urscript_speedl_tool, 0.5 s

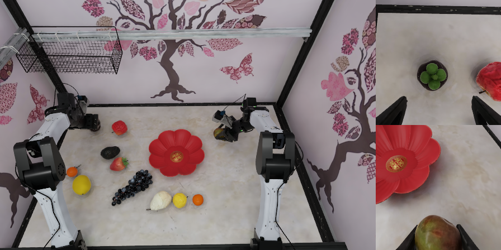R 141 809 616, -71 68 18, 25 -1 97, 47. L -463 792 664, 3 82 57, 100 -3 0, 83. Camera 889, 0 77 64, 100 0 0

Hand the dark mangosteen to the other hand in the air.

speedl(in_tool([0.000, -0.001, 0.000, 0.00, 0.00, 0.01]), a=5) # right
rq_move(193) # right
speedl(in_tool([-0.001, 0.000, 0.000, 0.00, -0.01, 0.00]), a=5) # left
rq_move(28) # left
